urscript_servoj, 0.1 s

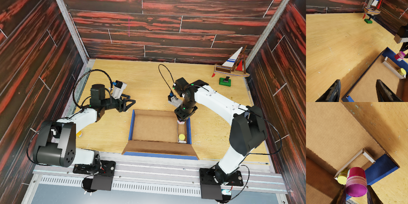R joints 35 98 78 -68 -4 -11, 254 -114 119, -2 6 -100, 71 -70 -6, 32. L joints -3 76 32 11 48 3, 324 161 155, 51 -78 -37, -69 -62 36, 54. Camera -159 16 883, 55 3 -84, 7 -100 1
servoj([0.6033, 1.7183, 1.3639, -1.1824, -0.0653, -0.1844]) # right
rq_move(166) # right
servoj([-0.0607, 1.3350, 0.5610, 0.1994, 0.8429, 0.0576]) # left
rq_move(104) # left

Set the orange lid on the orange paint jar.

servoj([0.6078, 1.7162, 1.3420, -1.1914, -0.0070, 0.4103]) # right
rq_move(202) # right
servoj([0.0431, 1.3137, 0.6398, -0.1230, 0.7727, 0.1337]) # left
rq_move(102) # left
